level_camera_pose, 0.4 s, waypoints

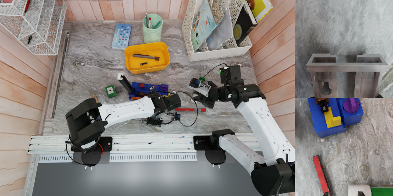R 215 681 227, -52 82 23, 39 -1 92, 29. L 30 770 144, 2 100 0, -14 0 -99, 58. Camera 808, -1 95 30, 100 1 0
R554670307448582523539499592029 L507693286502600500486500401058

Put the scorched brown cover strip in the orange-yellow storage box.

L507697287500600501485501401078
